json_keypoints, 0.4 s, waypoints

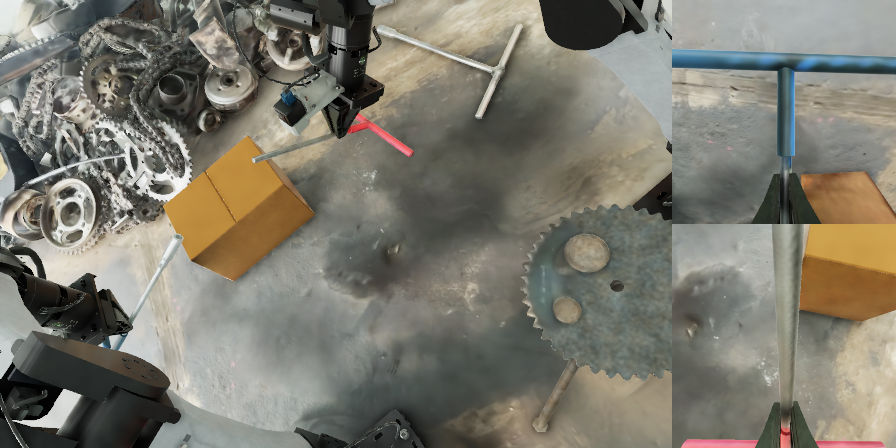R 374 8 135, -3 52 -85, 99 15 6, 8. L 363 457 137, 0 3 -100, 99 -11 0, 8. Camera -83 84 703, 51 3 -86, -55 -75 -35
{"right": {"points": [377.7, -55.3, 236.9, 360.4, 5.4, 133.9, 388.4, 9.8, 135.6]}, "left": {"points": [362.9, 453.4, 256.8, 376.7, 455.0, 136.8, 348.7, 458.2, 136.9]}}

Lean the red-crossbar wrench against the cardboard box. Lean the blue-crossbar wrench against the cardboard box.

{"right": {"points": [445.8, -41.2, 187.4, 423.3, 52.4, 115.1, 443.0, 55.8, 116.2]}, "left": {"points": [388.6, 442.4, 245.6, 406.5, 403.1, 133.2, 387.0, 398.4, 133.5]}}
